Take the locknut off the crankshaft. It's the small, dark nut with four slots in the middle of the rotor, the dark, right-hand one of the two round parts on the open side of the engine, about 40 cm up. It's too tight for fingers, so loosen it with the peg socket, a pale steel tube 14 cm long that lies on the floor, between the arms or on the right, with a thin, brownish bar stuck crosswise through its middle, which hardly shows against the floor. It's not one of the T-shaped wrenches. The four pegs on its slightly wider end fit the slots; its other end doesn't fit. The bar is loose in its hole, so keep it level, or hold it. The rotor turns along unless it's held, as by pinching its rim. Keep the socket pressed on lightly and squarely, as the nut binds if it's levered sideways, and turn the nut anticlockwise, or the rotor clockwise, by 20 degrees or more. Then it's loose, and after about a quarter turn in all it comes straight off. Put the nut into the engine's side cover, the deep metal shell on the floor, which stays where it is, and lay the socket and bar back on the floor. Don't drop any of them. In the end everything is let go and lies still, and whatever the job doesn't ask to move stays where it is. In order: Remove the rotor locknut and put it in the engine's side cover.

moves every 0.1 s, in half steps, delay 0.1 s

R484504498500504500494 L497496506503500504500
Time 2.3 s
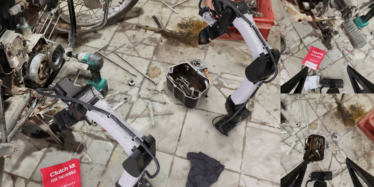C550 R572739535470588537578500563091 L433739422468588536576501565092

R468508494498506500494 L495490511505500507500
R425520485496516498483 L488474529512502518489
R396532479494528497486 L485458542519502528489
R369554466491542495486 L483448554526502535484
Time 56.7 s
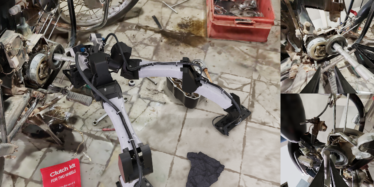C550 R427712489407464511466592518010 L426709458423526558564529571030

R503496512 L462470532469528524500
R503496512 L455474537482520518500
R503496512 L455478537492514513500
R503496512 L454472533501508510500
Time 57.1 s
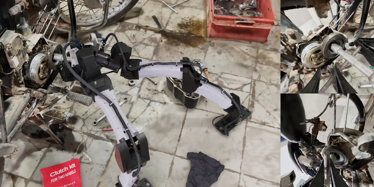C550 R427712489407464511466592519010 L418711466428530563569545557030

R504496513 L465472520503504508500
R504496513 L472476513503502506500
R503496512 L483480504503502504500
R503496512 L486480498
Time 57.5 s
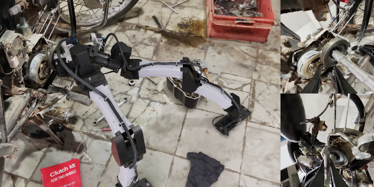C550 R427712489407464511467592520010 L415710469429529564569545556030

R503496512 L489480495
R504496513 L489480495
R504496513 L489480495
R503496512 L489480495
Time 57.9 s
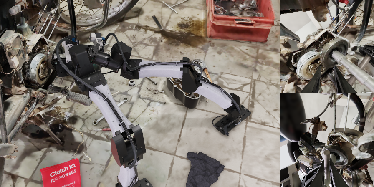C550 R427712489407464511467592520010 L415710469429529564569545556030

R503496512 L493480493
R503496512 L497482494
R503496512 L499482494
R503496512 L500484496
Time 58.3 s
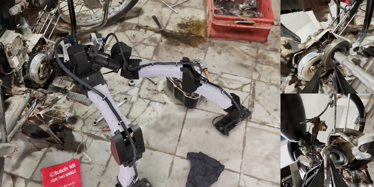C550 R427712489407464511467592520010 L414709469429528564569546556030

R503496512 L502490496
R503496510 L502494498
R503498510 L502498498
R503498510 L502496498
R503498510 L502498498
R503498510 L502498498
R503498510 L502498498
R503498508 L502498498
R503498508 L502498498
R503498508 L502498498
R503498508 L502498498
R501498508
R501498508 L502498498
R503498508
R503498508
R501498508 L498500502
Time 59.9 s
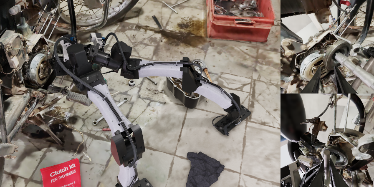C550 R427712490407464510466592520010 L414708469428527564569546557030

R501498508 L494502503
R501498506 L489504511
R503498506 L482506514
R501498506 L482508516
R501498508 L477510519
R501498508 L475514521
R501498508 L473514521
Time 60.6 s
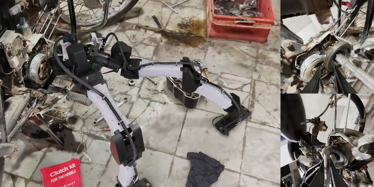C550 R427712490407464510466592520010 L412708470428527564568546557030

R503498506 L480512518
R503498506 L480512518
R501498506 L480510518
R501500506 L482510516
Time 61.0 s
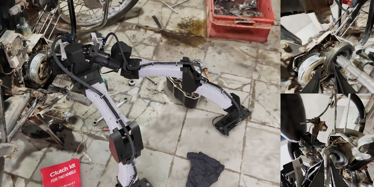C550 R427712490407464510466592520010 L411709471428527564568545557030

R501498506 L484510514
R501498506 L486508512
R501498506 L486508512
R501498506 L486510512
R501498506 L486510512
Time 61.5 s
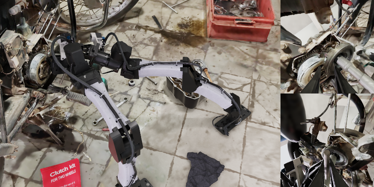C550 R427712490407464510466592520010 L410709472428527564568545557030

R501498506 L489510509
R501498506 L493508505
R501498506 L496508503
R501498506 L498508504
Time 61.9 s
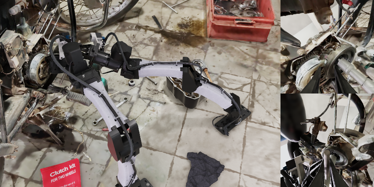C550 R427712490407464510466592521010 L409709472429527565569545557030

R501498506 L498508502
R501498506 L498508502
R503498506 L498508502
R503498506 L498508502
R501498506 L498508502
R501500506 L498508502
R501498506 L498508500
R501498506 L498508500
R501498506 L498506500
R501498506 L498506500
R501498506 L498506500
R501498506 L500506500
R501498506 L500506500
R501498508 L498506500
R501498506 L500506500
R501498506 L500506500498500500470
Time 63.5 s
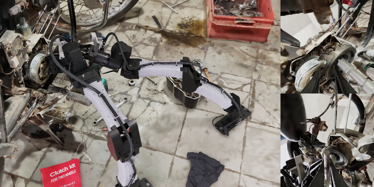C550 R427712490407464510467592522010 L409709473429527565569545557025

R503498508 L500506500498500500470
R501498506 L500504500500500500480
R501500506 L502504500500500500480
R501498506 L502504500500500500480
R501500508 L502504500
R501498506 L502504500
R501498506 L502504500
R501498506 L502504500
R501498506 L502504500
R501498506 L502504500
R501498506 L502504500
R501498506 L502504500
R501498506 L502502502496500501490
R501498506500502500491 L502502502492500503490
R501496506502502498491 L501498504483500506490
R501494504506502497491 L503494506475500507490
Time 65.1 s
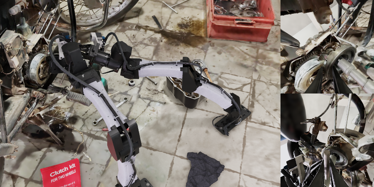C550 R427711490407464510467592522010 L409709473429529564569548554020

R501492504508502497491 L503492508470498510490
R501492504510502497491 L499490508470496512490
R501490504512502497491 L501490508470496516490
R502488502516504498491 L501488510468498518490
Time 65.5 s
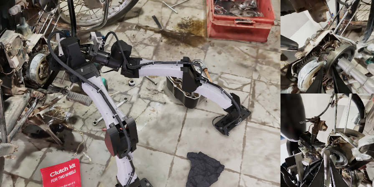C550 R427711490407466509468592522010 L409709473429536561569553549019

R502488502518504498491 L500486514465500522490
R502486502520504498491 L502486516465500524490
R504486502520506498491 L502486518469502522490
R504486500522506501491 L502486520473504523490
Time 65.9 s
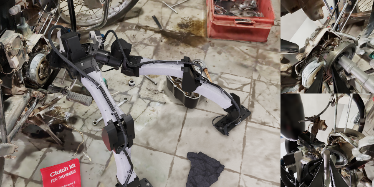C550 R427711490406467507470592523010 L409708472427542554567561542017

R504488502520506500491 L504486521479504520490
R504488502518506500491 L503488523486506516490
R504488502518506502491 L503488523492506513490
R504488500518506502491 L503488523492506513490
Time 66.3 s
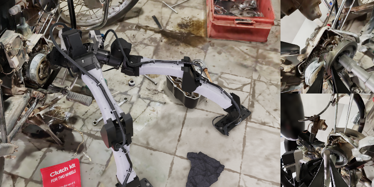C550 R427711490406468507470592524010 L409708472426543551565565539017

R504490502518506502491 L503488523492508513490
R504488502518506502491 L503488523492508513490
R504490502518506502491 L503488523492508513490
R504488502518506502491 L503488523492508513490
R504488500520506502491 L503488525490508515490
R504488500522506503491 L503486525486510516490
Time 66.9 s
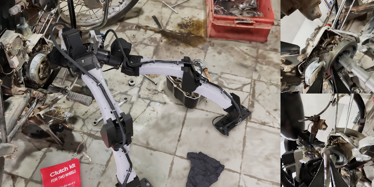C550 R427711490406468507470592524010 L409708472426543551565566539017

R504486500524506503491 L505484529479512520490
R504484500528504505491 L506482531473514523490
R504482499532504506491 L506482533469516524490
R504482497534506506491 L506482535466520528490
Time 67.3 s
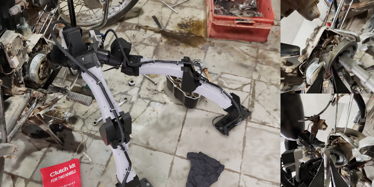C550 R427711490406467505469592523010 L409707473425546547563569535017

R504480497535508506491 L508482535468522528490
R504480497535508506491 L506482535468524528490
R505480495535508506491 L506482535471524527490
R505482495534510506491 L506482535474524527490
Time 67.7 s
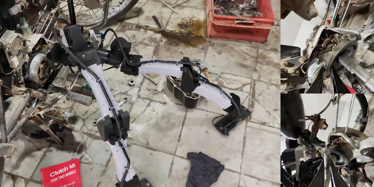C550 R427710490406466503468592523010 L409707473424547544562572532017

R505482495534512506491 L506482535477526525490
R507482495534512506491 L506484535479526526490
R507482495532512504491 L506482535479526526490
R505484495532512504491 L506484535479526524490
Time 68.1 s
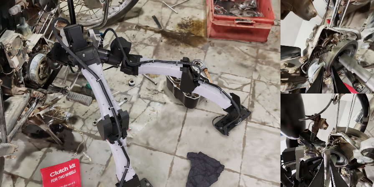C550 R427710490406466502467591524010 L409707473423547544562572531017

R505482495532512504491 L506484535479526524490
R505482495532512504491 L506482535479526524490
R507484495534512504491 L506482535479526524490
R507484495534514504491 L506482535479526524490
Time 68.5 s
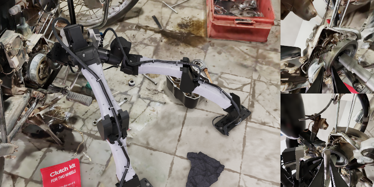C550 R427710490406466502467591524010 L409707473423547544562572531017

R507488495536514504491 L506482535479526524490
R507490495538514503491 L506482535479526524490
R507492495538512503491 L506482535479526524490
R507494495540512501491 L506482535481526524490
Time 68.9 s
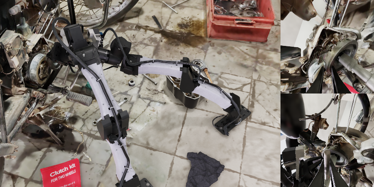C550 R427710490406465502467591525010 L409707473423547543562572530017

R507494495538512501491 L506482535481526524490
R507496495538512501491 L506484535481526524490
R507496495538512499491 L506484535481526524490
R507496495536512498491 L506484535479526524490
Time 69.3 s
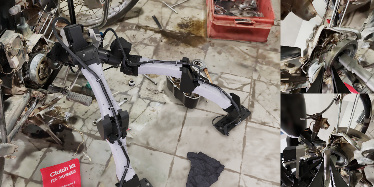C550 R427710490407464501466590527010 L409707473423547543562573530017

R506496497534512498491 L506484535479524524490
R506496497535512496491 L506484535481524524490
R506496497535512496491 L506482535481524524490
R506496497533512496491 L506484535481524524490
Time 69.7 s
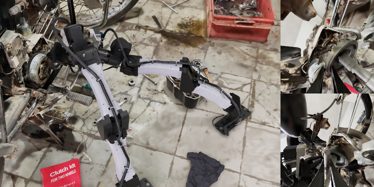C550 R427710490407463501465589528010 L409707473423547543562573530017

R506496497533510496491 L506484535481524524490
R506496497533510496491 L506484535481524522490
R504496497533510496491 L506484535481524522490
R506496497533510496491 L506484535481524522490
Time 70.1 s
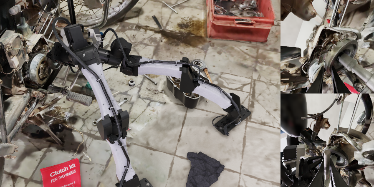C550 R427710490407463501465589529010 L409707473423547543561573530017

R506496497533510496491 L506482535481526524490
R504496497533510496491 L506482537479528524490
R504494497535510496491 L508482537477532525490
R505494495537510494491 L507482539474534529490
R505492495537510494491 L509482541472538529490
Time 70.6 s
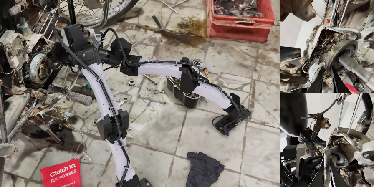C550 R427710490407463501465589531010 L409707473423546544560575527017

R505492495539510495491 L511482544472540529490
R505492495537510494491 L512484546474540527490
R504494497535510494491 L512484546475540525490
R504494497527508495491 L511490542479534520490
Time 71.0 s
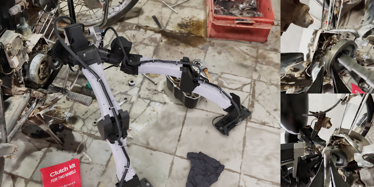C550 R427709490407464499466586539010 L410705475424544547557581515016

R502494496523506495491 L508492537484530516490
R502496496519506496491 L506496533488524513490
R502496496516506498491 L506496531491522511490
R503498494512504497491 L503498527493518507490
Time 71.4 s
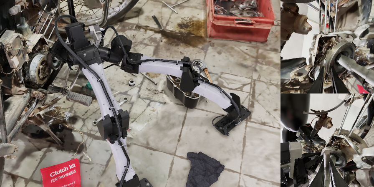C550 R427709490406465498468584544010 L411704477425544550554584508015

R501500494510504497491 L501500524495514505490
R501498494508504497491 L501500524495514505490
R501498494508504497491 L501500522495512505490
R500498496508504497491 L501502522497512506490
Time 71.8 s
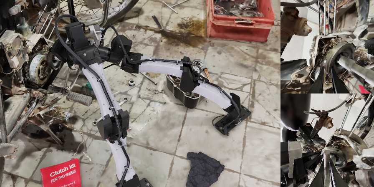C550 R427709490406465498468583545010 L411704477426543551554584506014

R501498494508504499491 L502502520498510504490
R502498496506502499491 L502502520498510504490
R500500496506502499491 L502502520498510504490
R500500496506502499491 L502502520498510504490
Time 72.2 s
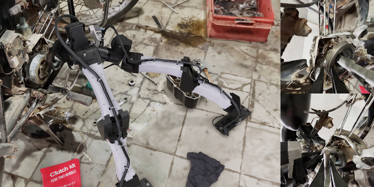C550 R427709490406465498468583546010 L411704477426543551553584506014

R500500496502502498491 L502502520498510504490
R500502496498502500491 L502502520498510504490
R502502498490502503491 L500502520498510504490
R502506498479502505491 L502502520498510504490
R500514500467502506491 L500502520498510504490
R500516500459502505491 L500504518498508504490
R500518500455502505491 L498504516498506504490
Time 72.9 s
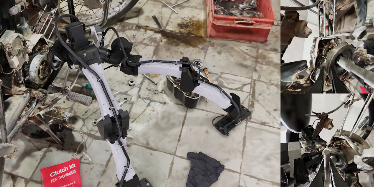C550 R428709491409459501463585538010 L411704478427543553553585505013

R500520502453502504491 L498504516498506502490
R502520500457502503491 L498504514498506502490
R504518499462504501491 L498504514498506502490
R508514497472504499491 L499504512498504502490
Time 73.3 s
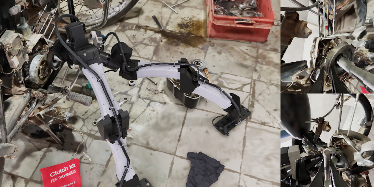C550 R428712491411456509459588521010 L411704478427543553553585505013

R513506496480502498491 L499504510
R519504490482502498491 L497504506500500500490
R526500487482500500491 L498504502
R532494482477500503491 L498506500500498498490
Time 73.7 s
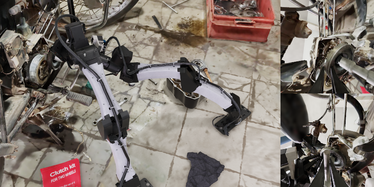C550 R429716493410458514460590517010 L411704478427543553553585505013

R537490476473498507491 L498506498
R548476468471494507491 L498506498500496498490
R564446455471490507491 L498506500
R575442447472486495491 L498506500
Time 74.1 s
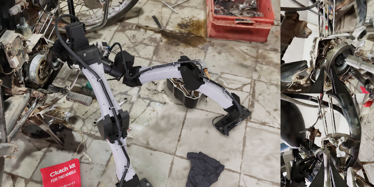C550 R433726495409468525469595507010 L411704478427543553553585505013

R590428441475484491491 L498504500
R604414438477482487491 L498504500500498498504
R613408437477482487491 L498504500
R616432442476482481491 L498504500500498498514
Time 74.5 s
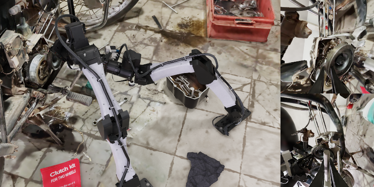C550 R443727492404488526487599499010 L411704478427543553553585505013

R616464446473480473491 L498504500500498498505
R615502452472480464491 L502500496502498498511
R612528455471478460491 L509490491502498500506
R612540459469478460491 L518486486502498498509
